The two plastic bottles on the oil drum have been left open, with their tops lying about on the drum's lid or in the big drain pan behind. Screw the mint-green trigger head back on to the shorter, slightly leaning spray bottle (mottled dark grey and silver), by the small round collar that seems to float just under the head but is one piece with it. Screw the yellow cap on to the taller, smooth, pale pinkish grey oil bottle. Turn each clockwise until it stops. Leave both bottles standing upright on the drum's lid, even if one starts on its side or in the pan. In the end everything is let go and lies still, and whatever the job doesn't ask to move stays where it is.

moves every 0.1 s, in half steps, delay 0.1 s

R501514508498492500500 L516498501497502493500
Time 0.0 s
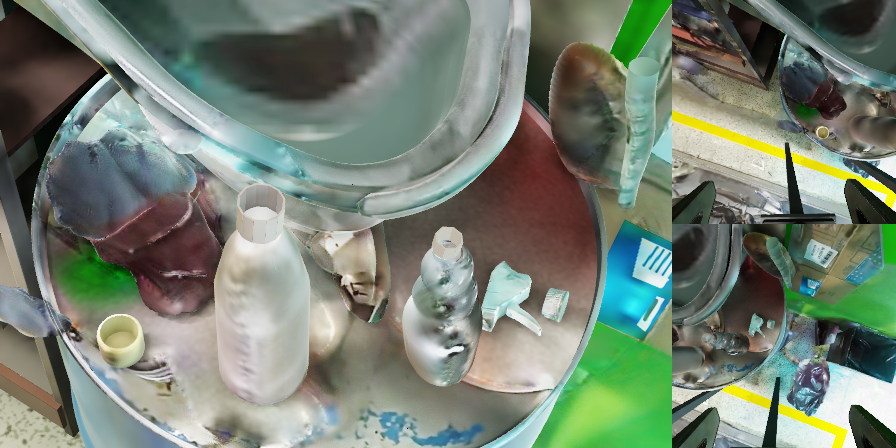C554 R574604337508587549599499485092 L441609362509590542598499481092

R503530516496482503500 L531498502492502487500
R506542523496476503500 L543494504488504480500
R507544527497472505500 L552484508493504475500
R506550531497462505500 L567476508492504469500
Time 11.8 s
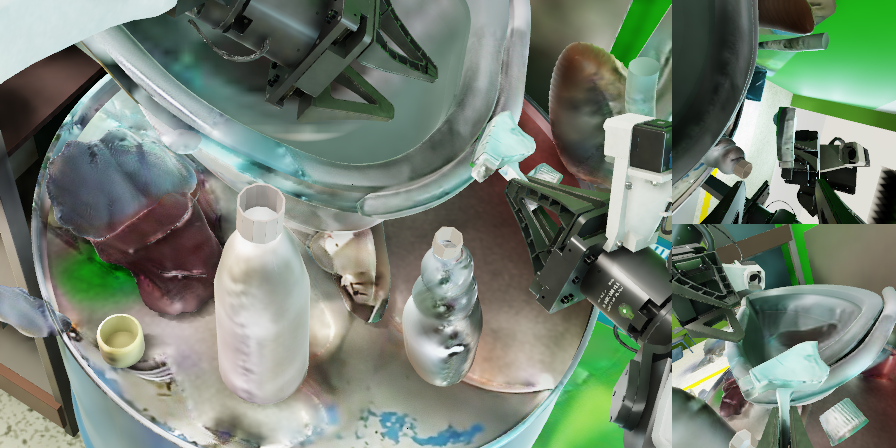C554 R547644367441510580578533553008 L528634378588547492548412499050

R477484498499504514492 L508506499498500500500
R481484497500502512492 L506508497
R485488497500502510492 L504510499
R487492498500502510492 L504508499
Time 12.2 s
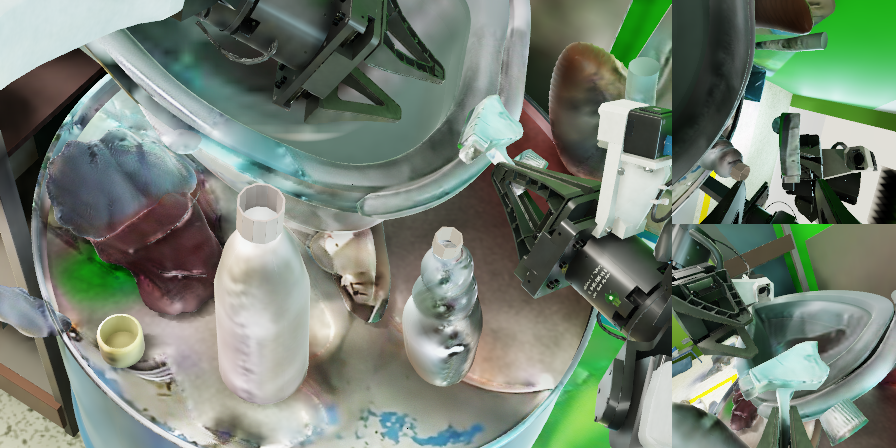C554 R544640368440506580575538554008 L529634378588547492547412499050

R486492499500502508492 L504508499496500501500
R486496499498502509492 L504510497
R489500498497504507492 L504510497
R496500499 L504506497
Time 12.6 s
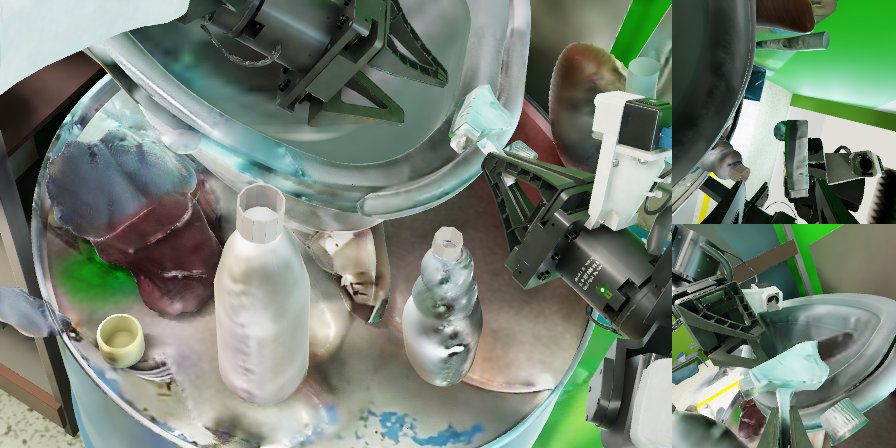C554 R542638368439504579573541554008 L530635378588547491547412499050

L502504498
R499502496 L500506498
R499502496 L498506500
R497502494 L498506500
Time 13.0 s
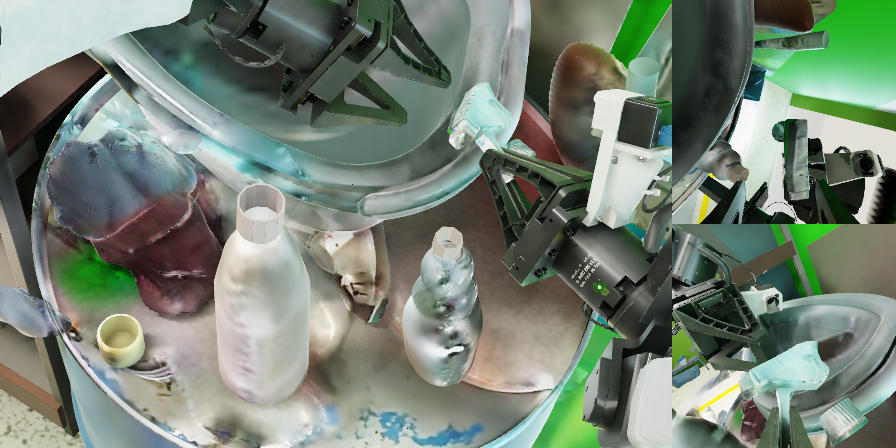C554 R542638369440503580574542553008 L530635378588547491547412499050

R499504494 L498506498
R499504494 L498504500
hold
hold
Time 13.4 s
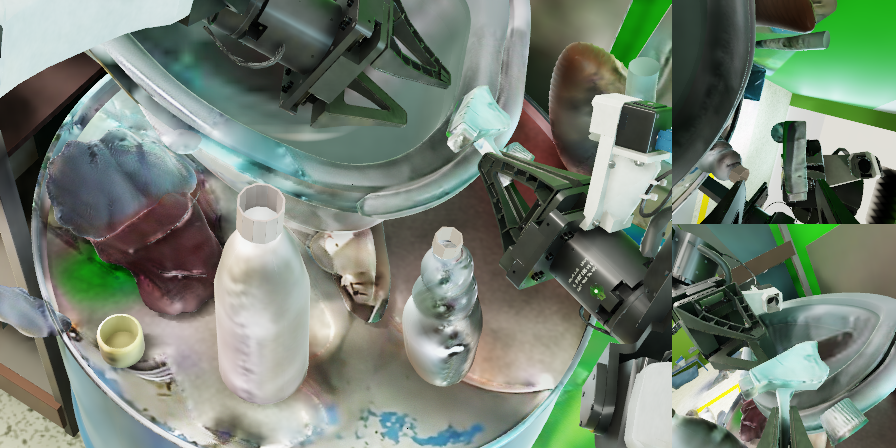C554 R542639368441504580574542552008 L530635378588547491547412500050

hold
hold
L518506497
L535508493
L545514492498498502500
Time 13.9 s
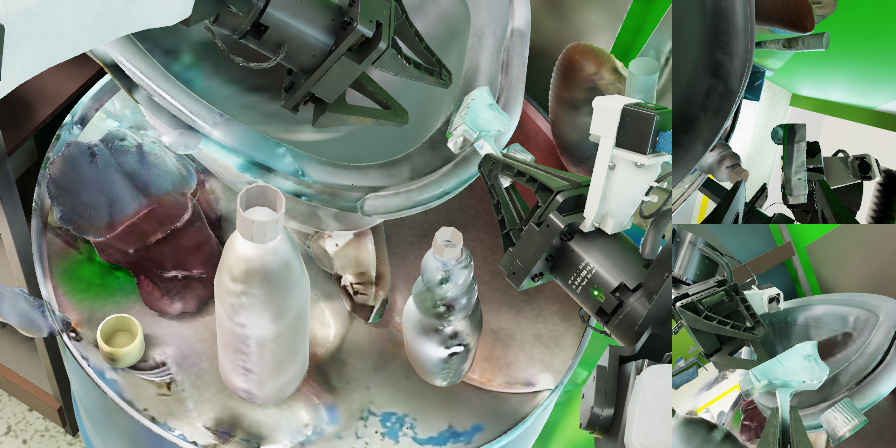C554 R542639368441503581574542553008 L532635378588547491547412499050

L543514490
L534510496499496504500
L526508499
L523506502
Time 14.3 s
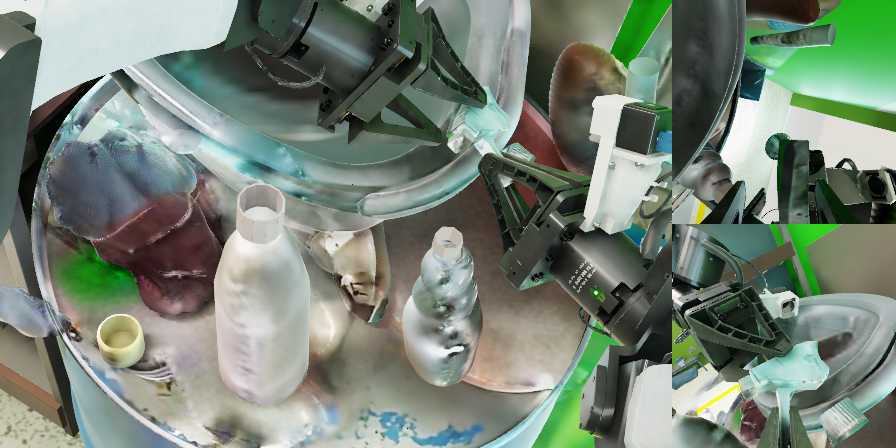C554 R542639368441503581574542553008 L538638376587548491549413501050

L521502504
L517500503
L517498503502498500495
L519496503502498498495
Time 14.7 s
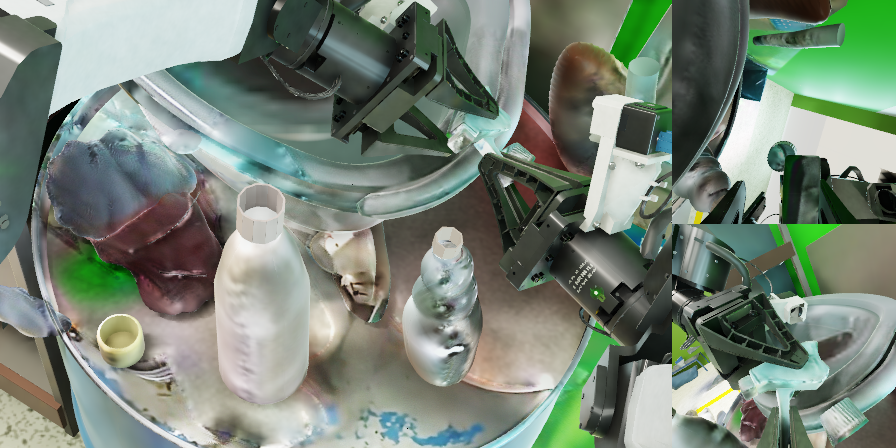C554 R542639368441503581574542553008 L540640376587549491549413502048

L517496503
L513496502502500500494
L509496502502500500494
L509492502502500500460
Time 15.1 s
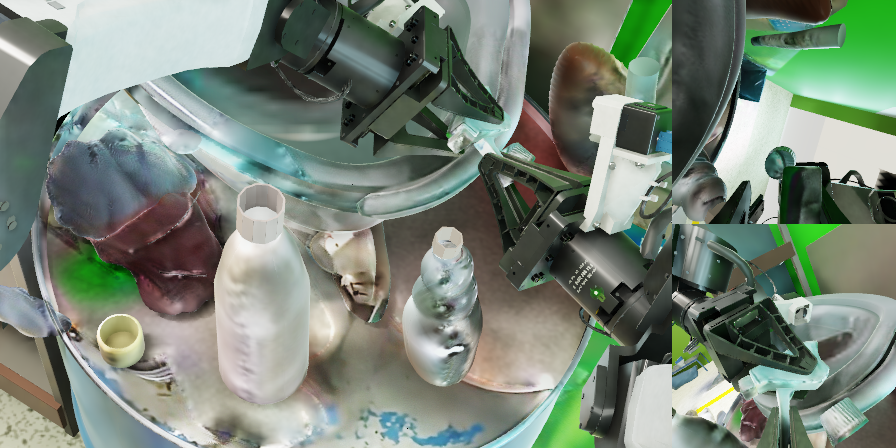C554 R542639368441504581574542553008 L542641376587548491549413502040

L507492503502500500460
R503492506 L503500506502498502480
R503492506 L503500506502498502480
R503492506 L503500506502498502480
R501492506 L503500506
R501492504 L503498506
R501492504 L503498506
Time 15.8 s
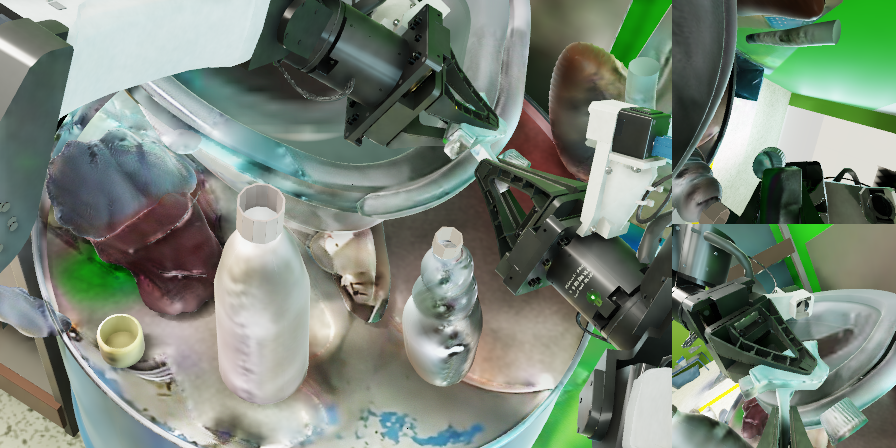C554 R541640367441504580574543552008 L543640375588547490547412501020

R501494504 L501500504
R501496504
R500496502
hold
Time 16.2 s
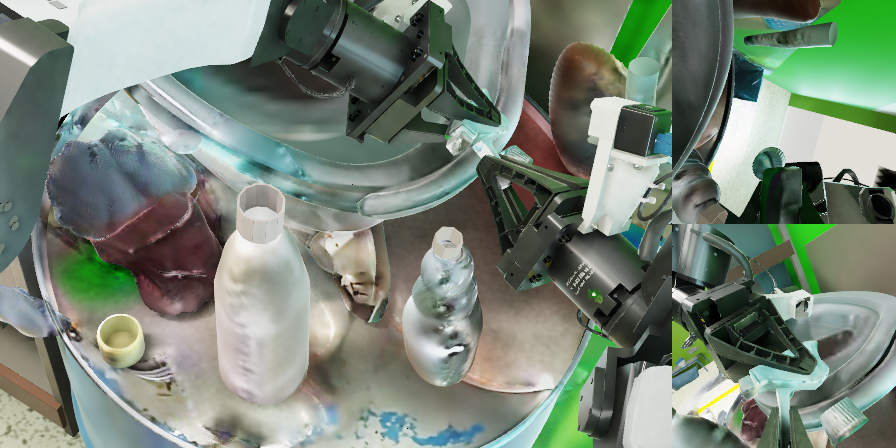C554 R542639368441504581574543552008 L543639376588547491547412501020

L500504500
L498504500
R504510501496502503492 L501480496501504496490
R510524500491504504492 L504456489504508487490
R508524500489504504522 L504456489504508487490
R508524500489504504522 L502460487502508487490
R506524499491502504515 L502460489502508487490
R506528497489502504500 L502458487502508487490
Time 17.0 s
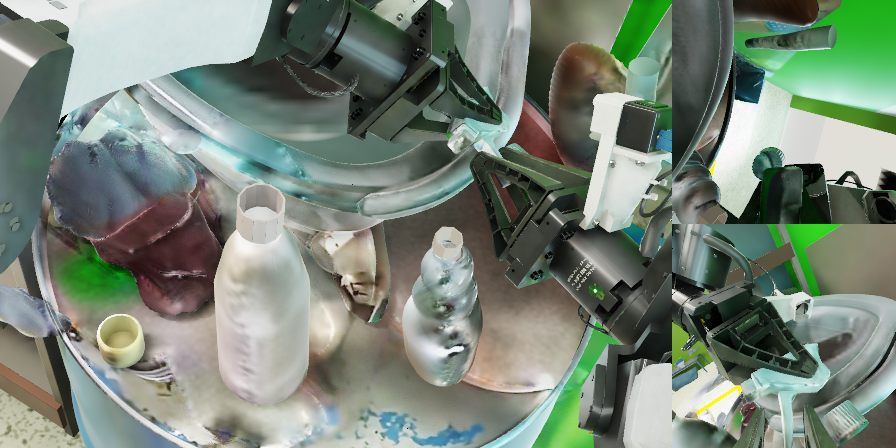C554 R542638368441503581574542552029 L543639376587548492548412500020

R506528497489502504500 L502458487502508487490
R506528497489502504500 L502458487502508487490
R511520492491502504500 L502460487502508487490
R514508485494500503500 L502460487502508487490
R521504470498498500500 L500464490502506489490
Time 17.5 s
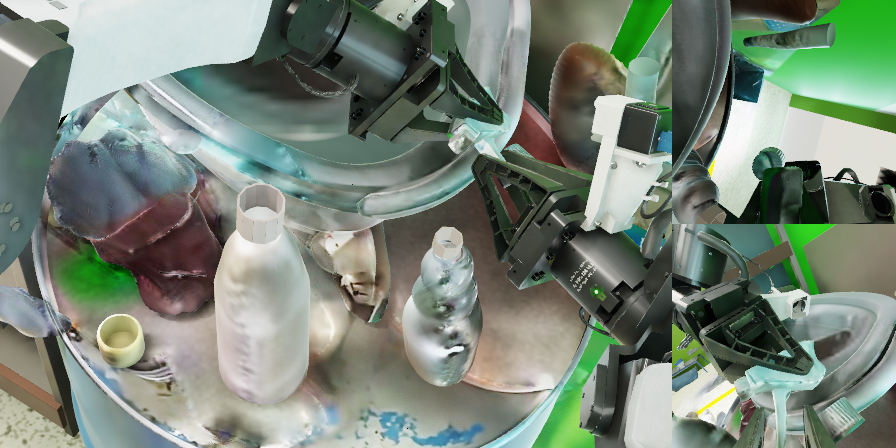C554 R543639368441504581574543552029 L543638376588547491547412500020

R526506456 L500468490500506492490
R539510436497500496500 L497460486507506497490
R541516423497498496500 L495456485513504502490
R535516435 L495460487515504503490
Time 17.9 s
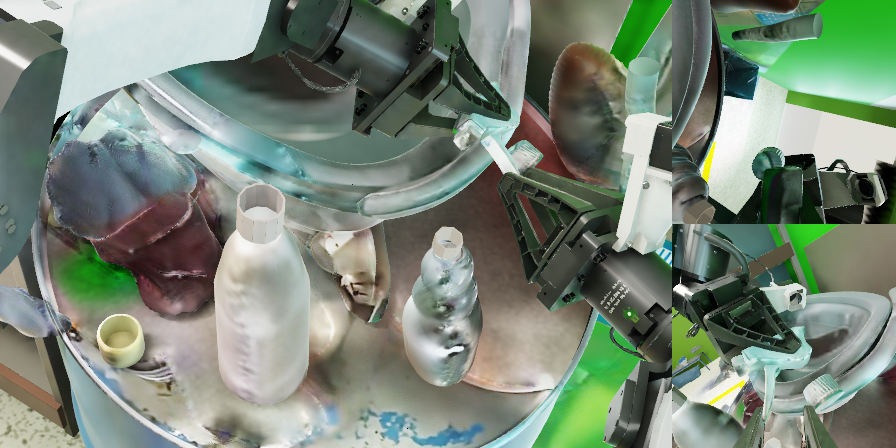C554 R548638361439503579573542554029 L544635373588545487545411499020

R545534447499494484500 L493462487521500514490
R550548452501486471500 L492466487526498528490
R534548453513474463517 L494482489531496535490
R520536464531468458517 L498494490536496538490
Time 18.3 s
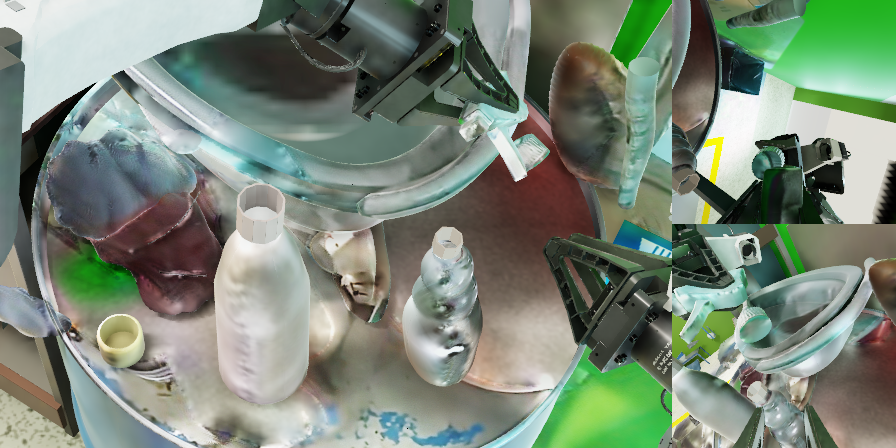C554 R558648353440515579575546548038 L543626368584553488553415493020

R504522477532472464508 L496510503528496529490
R500532478531474468512 L494524509527494534490
R504536479531476468512 L491538506522494541490
R508546478531478468517 L492536500525496544490
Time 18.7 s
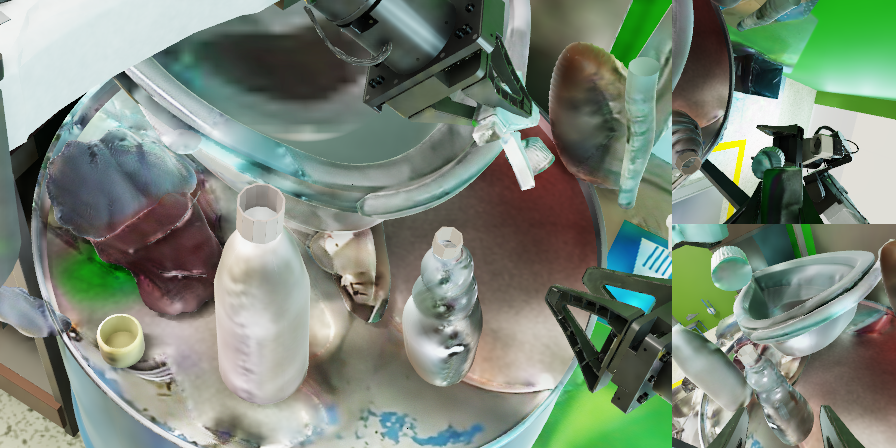C554 R560656349433520572573536558057 L543624364576565494564424486020

R508548480536476463512 L494536499527498546490
R511554482537474458519 L488546500528498550490
R513562483540474454514 L484556503527496556490
R508562486542474453516 L482570503528496560490
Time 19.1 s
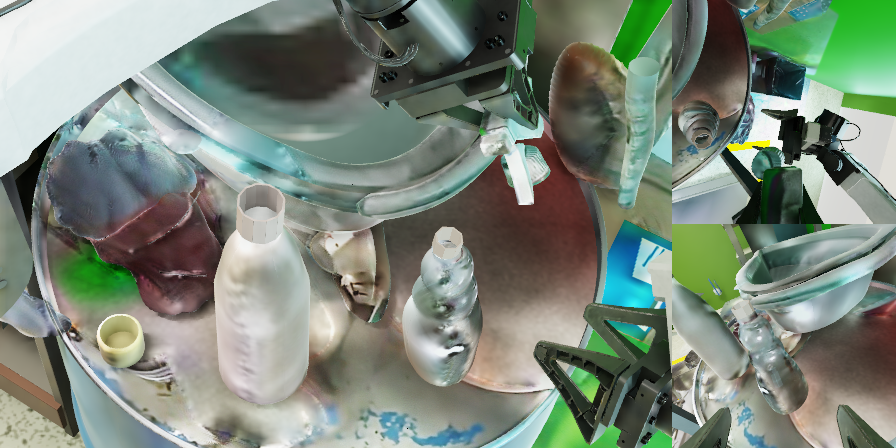C554 R561667346428524565569525567082 L542620358563578500576439477020

R502562487539476458510 L483576507528498562490
R484550493529478470505 L480582512528496560490
R473538497521484482500 L481580520524496554490
R464526501513486492500 L480578522521494549490
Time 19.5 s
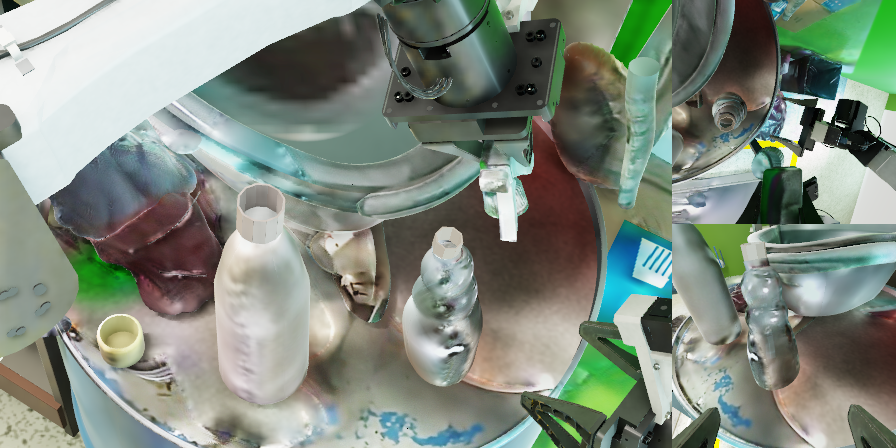C554 R562675345426528562564501576091 L540624354545589507587459472020

R456520494502490502500 L482570526518494541490
R455518490495492507500 L482570524516494540490
R462512493494496509500 L484568523513494538490
R464508494492498512500 L484570521513494538490
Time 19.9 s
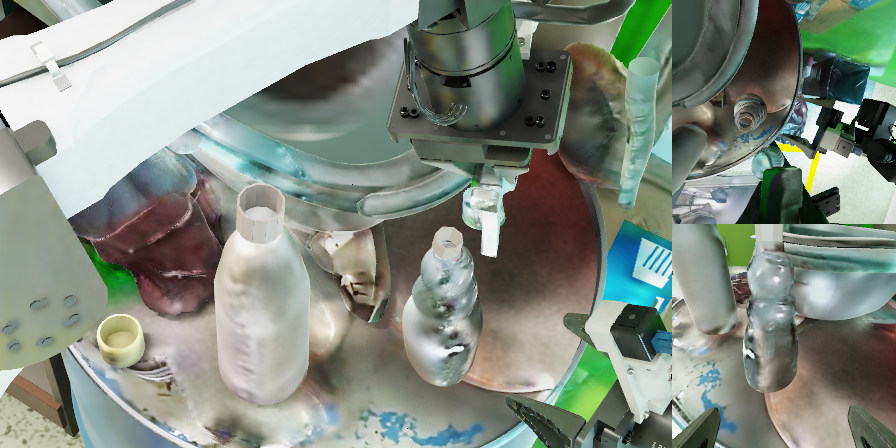C554 R559677348425528560561491579091 L539627354534593513591471470020

R464506493488498514500 L485568519513494536490
R464504493486500515500 L483566519511494537490
R466502494490500512500 L483564519511494537490
R468502490488500514500 L486560521510494531490
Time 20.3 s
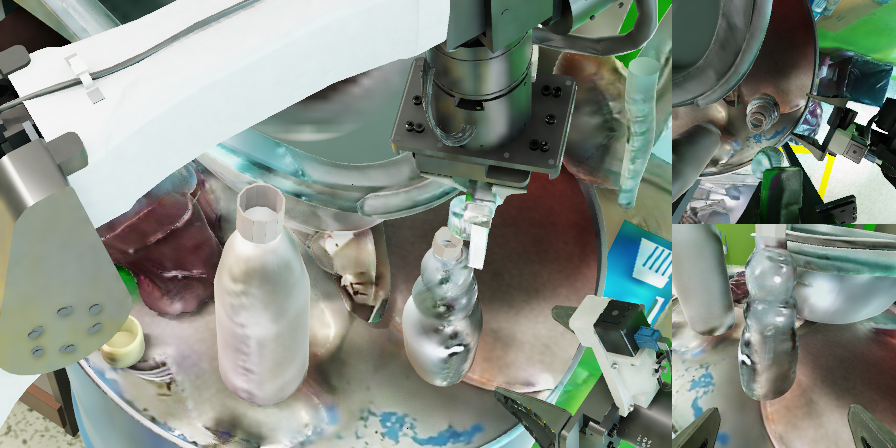C554 R556678349425528561560490579091 L538630354525595517593481470020

R473500487486498515500 L488556521509496525490
R479498486488498512500 L487550519506496521490
R481498487492498510500 L489550516504496522490
R482498491495498507500 L489550516504496522490
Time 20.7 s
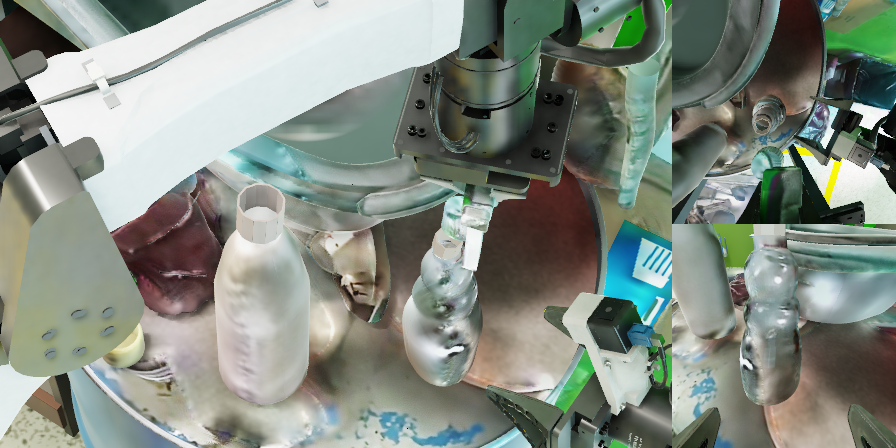C554 R555679349425527560561493579091 L538631354523596519594483470020

R482498489495498507500 L489550516504496522490
R484498489495498507500 L490544514503496518490
R491496494 L491528508503498514490
R495494497 L493514503501498508490
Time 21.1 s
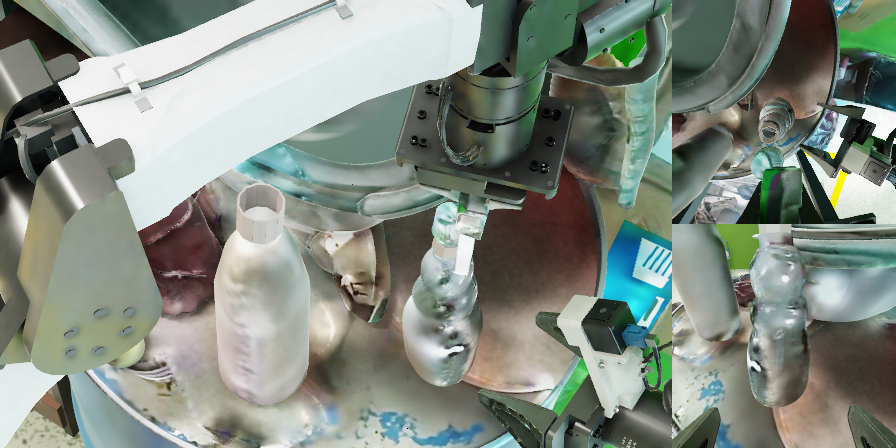C554 R554679348424527559561498579091 L537636356516597521595491471020

R495494497 L494508501
R498494498 L498506500
R498494500 L500506498
R500494502 L500504498
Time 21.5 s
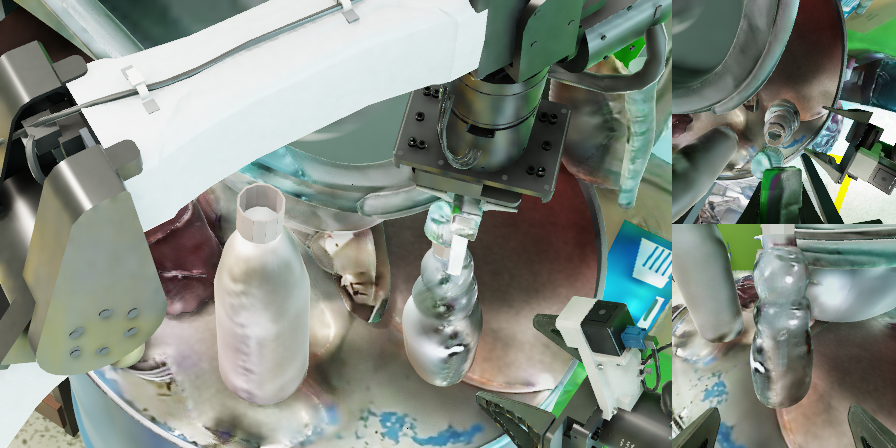C554 R553679348424527559561498579091 L536637357514597521596492471020

L500504498
L500504498
L500504498
L500504498
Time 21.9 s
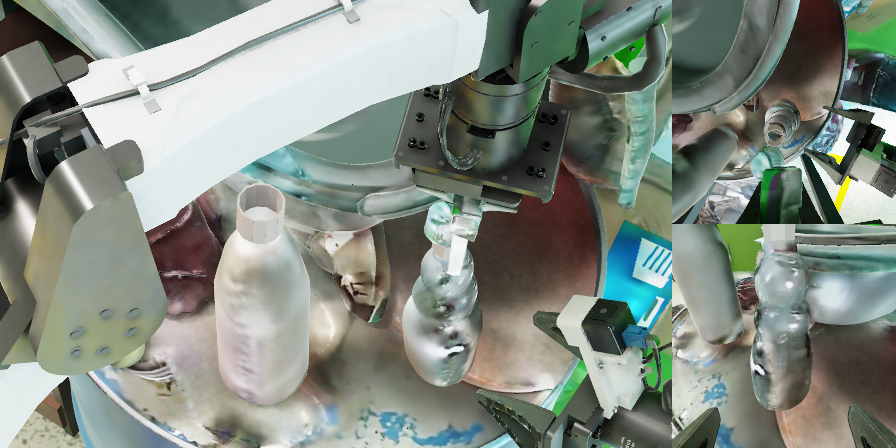C554 R553678348424526559561498580091 L536637356514597521596493471020

hold
hold
hold
R483514507498502500500
R464530515494504503500
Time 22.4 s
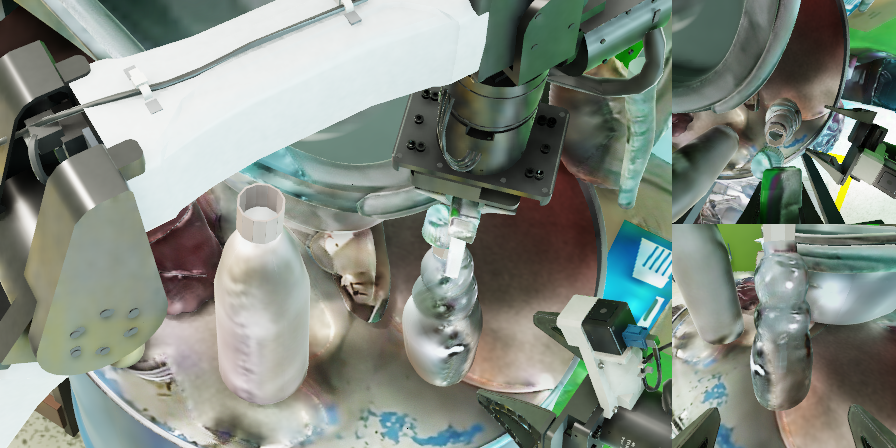C554 R553678349424526560560492579091 L536637356513597521596493471020

R448540514480506512500
R443554511463510519500
R452554515461514518500
R463550519464514515500
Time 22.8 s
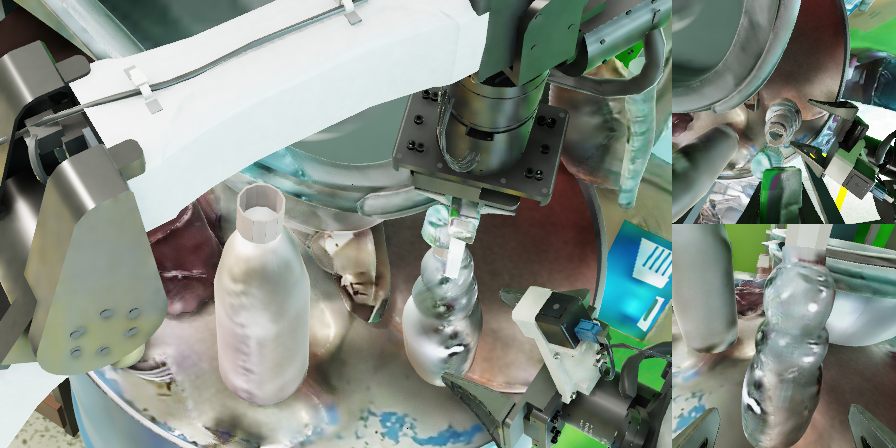C554 R544680354423523560558486580091 L536637356513597521596493471020

R482544512466514513500
R493536516473514509500
R500526522486512503500
R499526527490510502500
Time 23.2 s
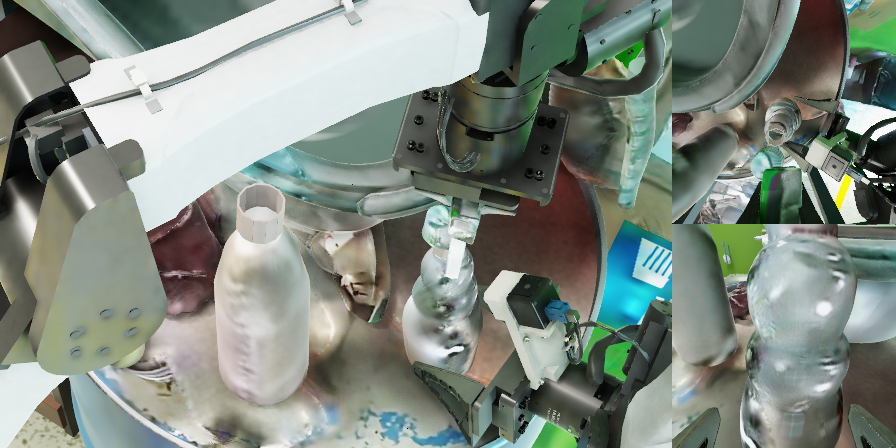C554 R540682356423524560561496579091 L536637356513597521596493471020

R502524524492508500500
R504524522492508500500
R503522518494508499500
R503524514494506499500
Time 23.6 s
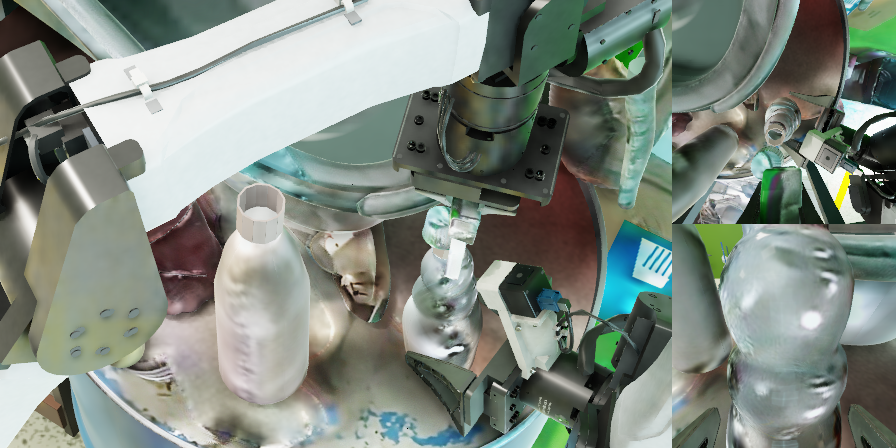C554 R539682358424524560561496579091 L536637356513597521596493471020

R504524511492506500500
R503520506492506500500
R502518498492506500500
R500518492490506500500
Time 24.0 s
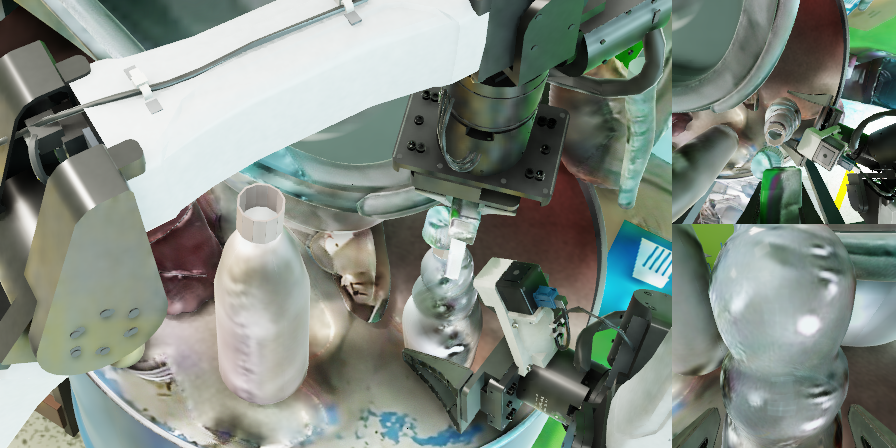C554 R539682359424524560561497579091 L536637356513597521596493471020

R502518491491506498500
R503516495491506498460
R504514499493506497460
R504512501497506496460
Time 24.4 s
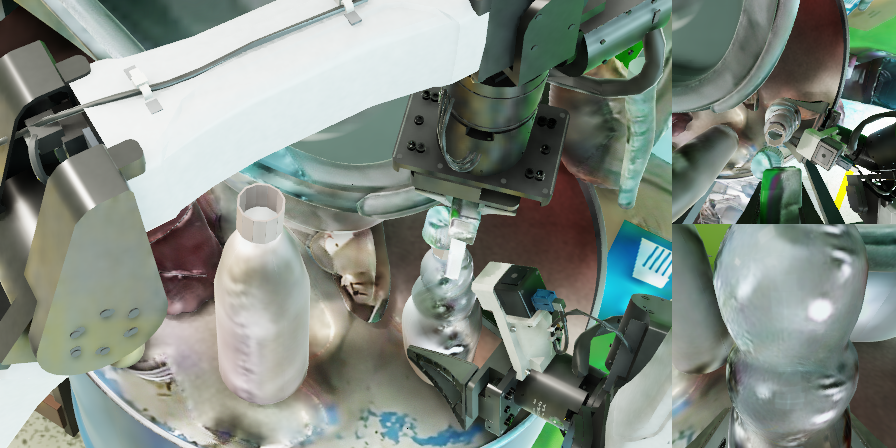C554 R539683358424525559561499579067 L536637356513597521596493471020

R504512501497506496460
R504512501495506497460
R504512501496506499460
R504510501496506499490
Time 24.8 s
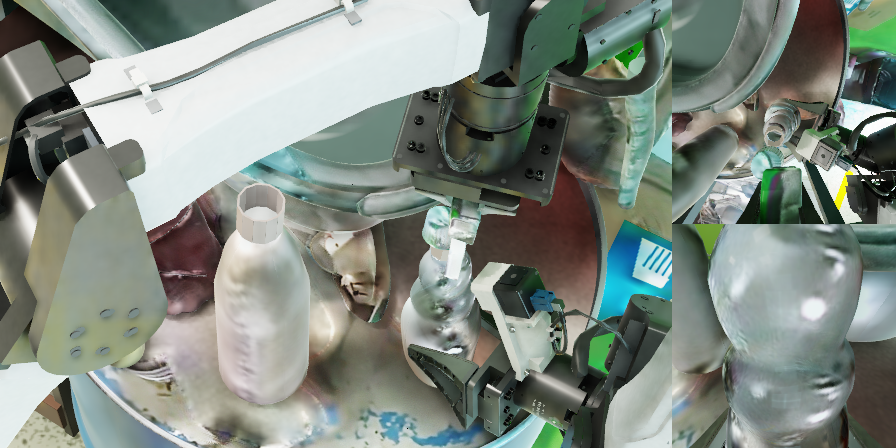C554 R538683358424525560561499579067 L536637356513597521596493471020

R504510499496504499490
R504510501
R504510499
R504508499
R504508499
R502508500
R502508500
R502508500
R502506500
R502506500 L502500502508508500490
R500506502 L502502502514516499490
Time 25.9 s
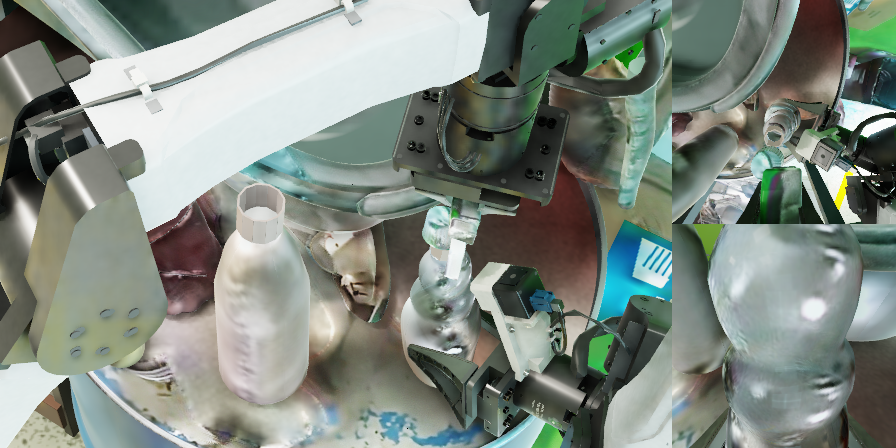C554 R538683358424525560562499579067 L537638357514597521596492471020

R500506502 L502498502518518501490
R502504502 L498482500520520500490
R502504502 L500482498516516501490
R502504502 L498484498514514501490
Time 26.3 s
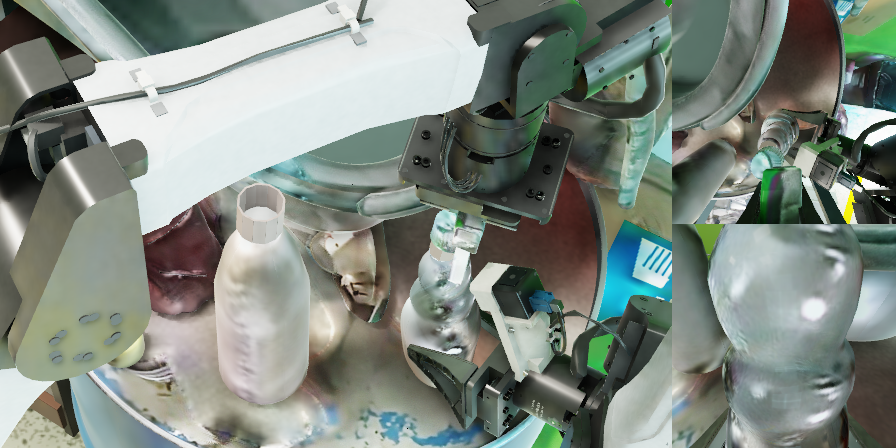C554 R538683358424525560562499579067 L539642358515595527593495465020

R502504502 L498482498512510498490
R502504502 L498478498509508496490
R502504502 L498468498509506494490
R502504502 L497462496509506494490
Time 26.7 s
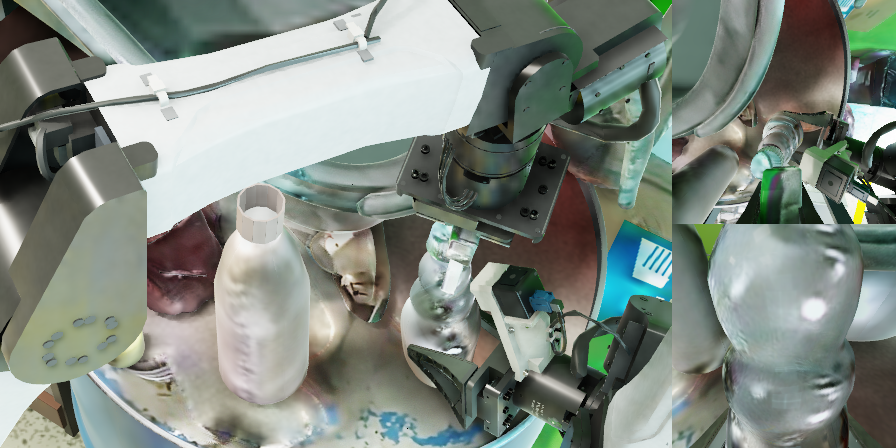C554 R538683358424525560562499579067 L539645358515595527593497462020

R500504502 L498462498507504497490
R500504502 L498462498507504497490
R502504502 L498462498507504495490
R502504502 L498462498507504495490
R502504502 L498464498507504497490
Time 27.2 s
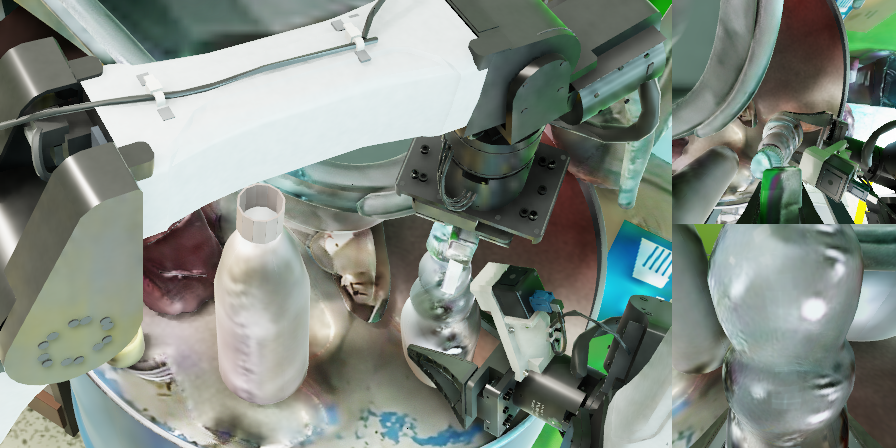C554 R538683358424525560562499579067 L539644358516595528592496461020

R502504502 L498472500506502497490
R502504502 L498486500
R502504502 L501492504
R502504502 L501494504
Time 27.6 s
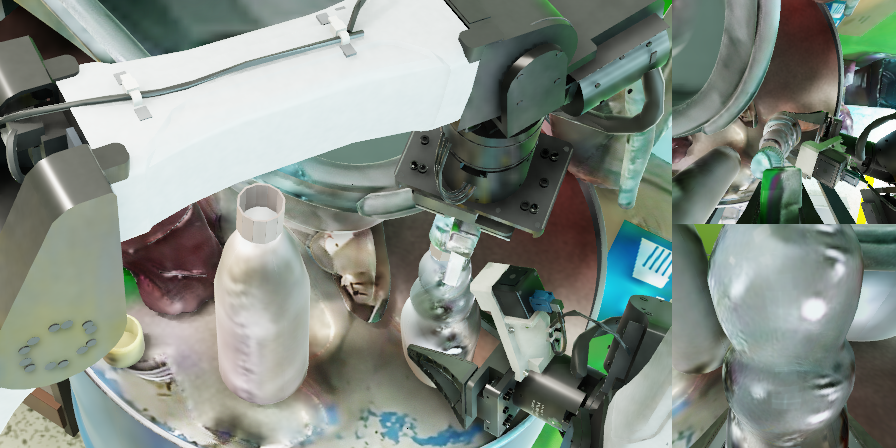C554 R538683358424525560562499579067 L538641357517594530592496460020

R502504502 L501494504
R500504502 L501496504
R502504502
R502504502
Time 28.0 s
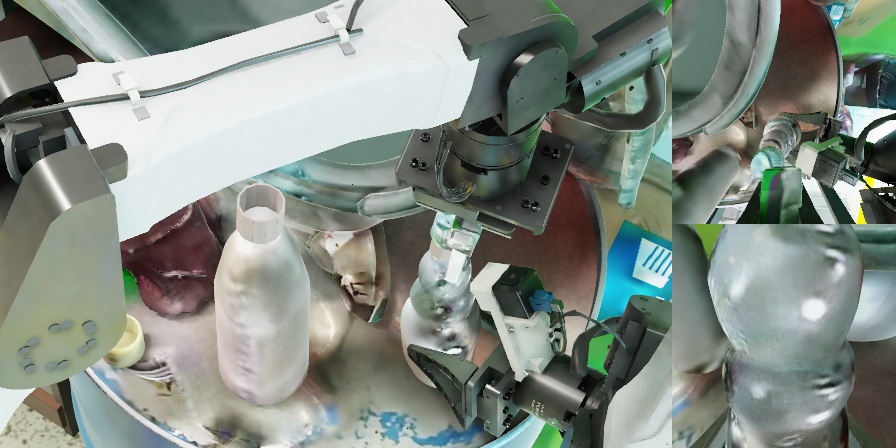C554 R538683358424525560562499579067 L539641357517594530592496460020

R502504502
R502504502
R502504502
R500504502 L498504502
R500504502 L495506505498500498490
R502504502 L496510503
R502504502 L498512498
R502504502 L498518498
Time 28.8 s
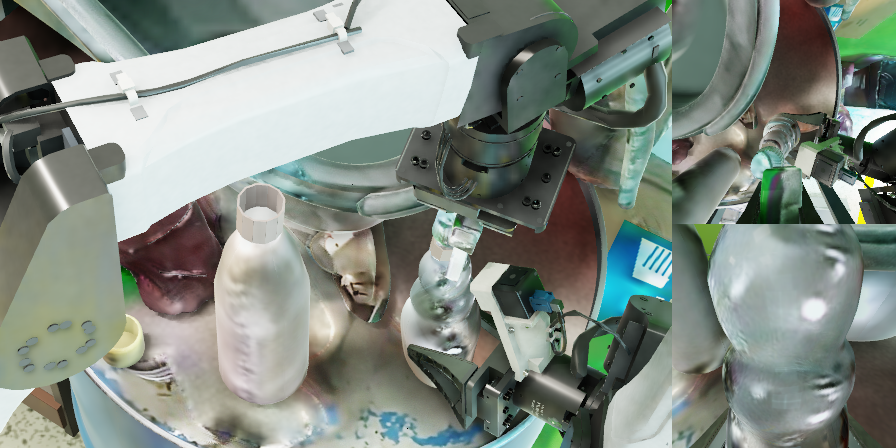C554 R538683358424525560562499579067 L539640358518593531591495460020

R502504502 L497524496496502503490
R502504502 L495530497
R502504502 L495532497
R502504502 L495530497
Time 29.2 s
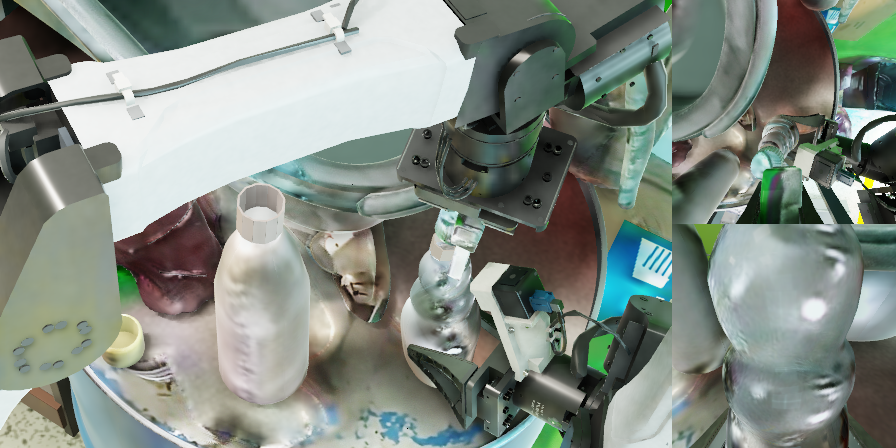C554 R538683358424525560562499579067 L539641358519593531591495459020

R502504502 L495524495
R500504502 L495522497
R500504502 L495522497
R502504502 L495520497
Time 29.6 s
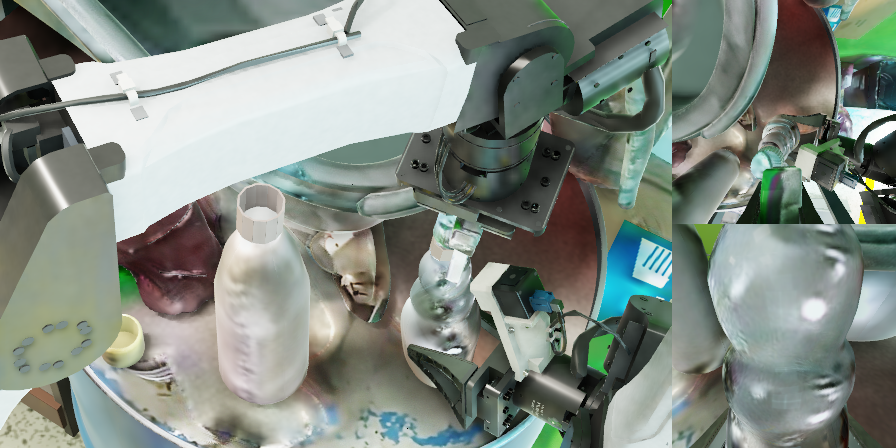C554 R538683358424525560562499579067 L539642357518593531591496459020

R502504502 L497518496
R502504502 L500512498
R502504502 L500508498
R502504502 L500504498
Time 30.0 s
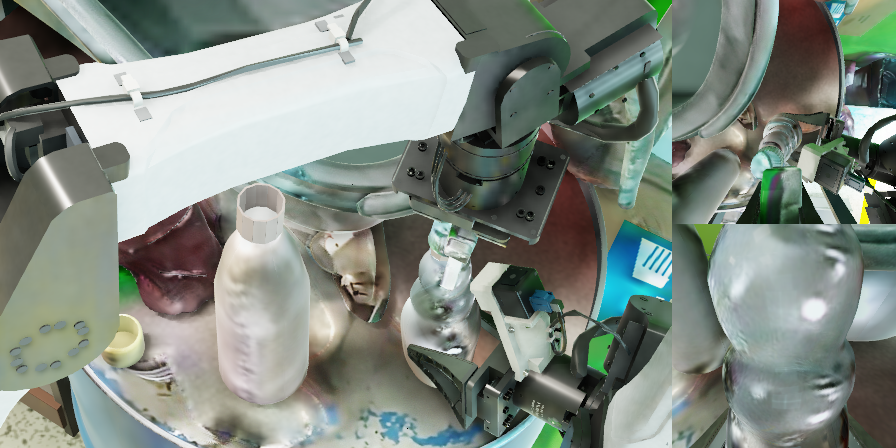C554 R538683358424525560562499579067 L538643357518594530591496459020

R502504502 L500504498
R502504502
R502504502
R502504502
R500504502 L501514496502502502490
R500504502 L504524491503502504490
R502504502 L501546486498504509490
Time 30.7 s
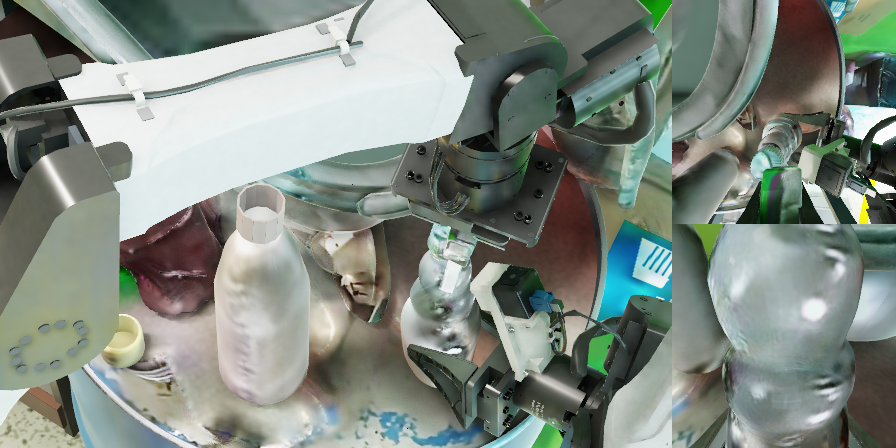C554 R538683358424525560562499579067 L539646357517594529591496459020

R502504502 L497560482490504514490
R502504502 L490574479487502519490
R502504502 L485588474484502523490
R502504502 L480580481486512521490
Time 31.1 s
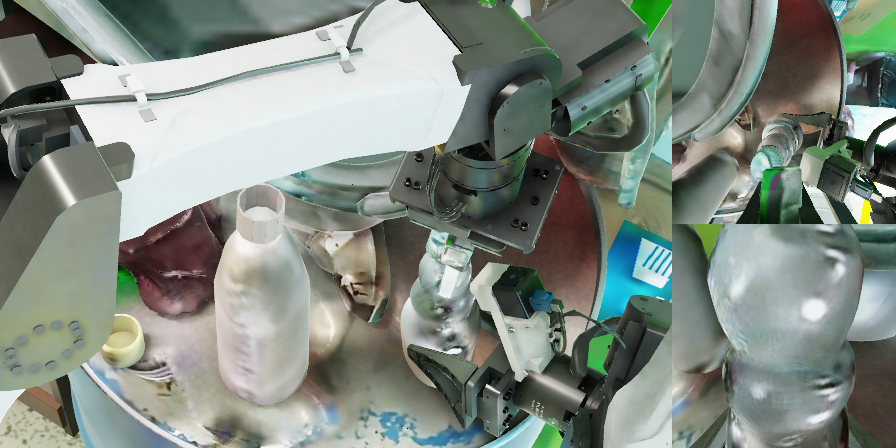C554 R538683358424525560562499579067 L538646357518594530591496459020

R502504502 L475572488487520519490
R502504502 L475572486485528519490
R502504502 L478572482483534519490
L476572482483536519490
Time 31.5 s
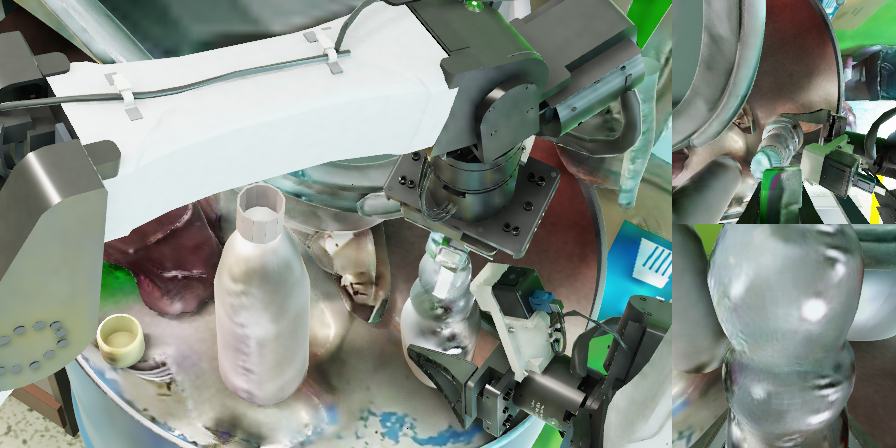C554 R538683358424525560562499579067 L538646357522593528585496448020

L476570482485538519490
L476570482485538519490
L476570482486540521490
L476568482486540521490
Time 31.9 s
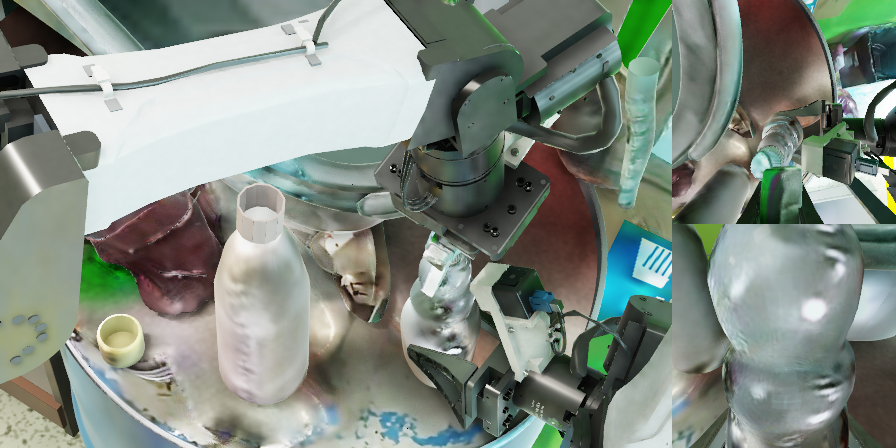C554 R538683358424525560562499579067 L538647357527593523575495433020

L474570482486540521490
L477564484487544519490
L477558486489550516490
R500504500 L482542489492554512490
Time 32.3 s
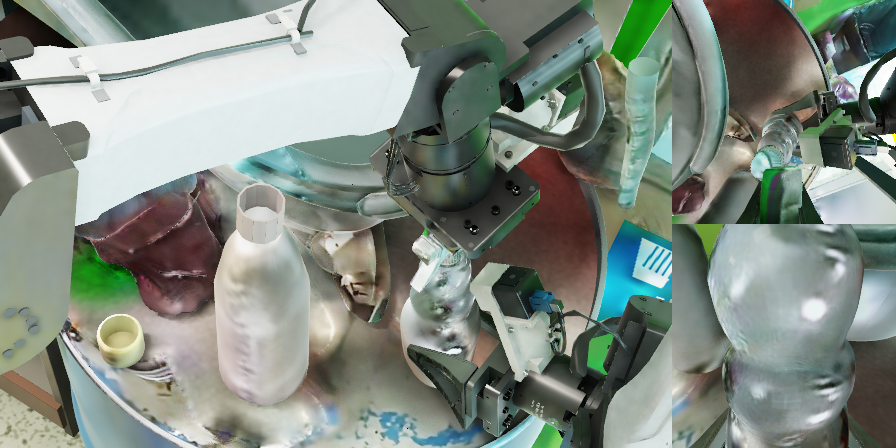C554 R538683358424525560562499579067 L537647356531594517559495420020

L486526492496554509490
R502504502 L489526494496542509490
R502504502 L493530495496542509490
R502504502 L494534499496546509490
